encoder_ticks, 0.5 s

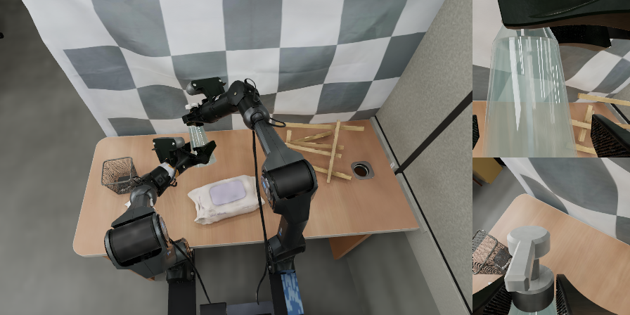R joints 16 98 -84 42 59 -29, 361 80 249, 26 67 -69, 57 -69 -45, 33. L joints 15 75 -24 76 -57 -77, 308 65 191, 74 -63 -24, -43 -72 54, 88. Camera -186 -31 913, 52 -1 -85, -6 -100 -3
2227,3158,1097,2528,2718,1721,33,2218,2904,1780,2912,1401,1171,88

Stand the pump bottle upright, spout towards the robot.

2227,3158,1097,2529,2718,1721,0,2368,2776,1813,3058,1346,1062,88
